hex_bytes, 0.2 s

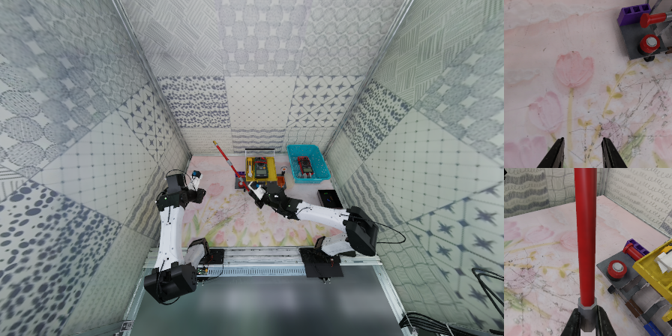R -4 692 385, -74 41 54, 55 -9 83, 13. L -271 664 375, 17 78 61, 97 -3 -23, 34. Camera 887, 0 77 63, 100 0 0

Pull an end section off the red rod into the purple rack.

8017F4806800800800FFF94A9D16965308EE8A2A18
